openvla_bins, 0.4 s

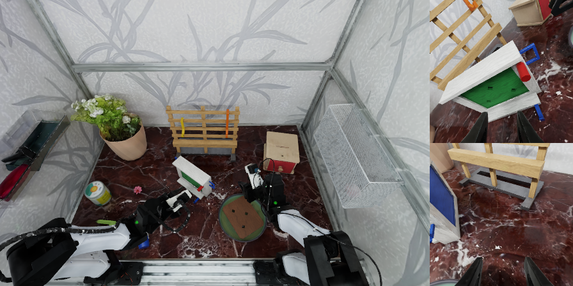R 128 164 884, -47 -27 84, 86 -35 37, 44. L -128 201 838, 53 -42 73, 60 80 3, 30. Camera 898, -1 -63 -78

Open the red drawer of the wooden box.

161 119 137 107 155 148 123 122 124 130 158 115 152 83
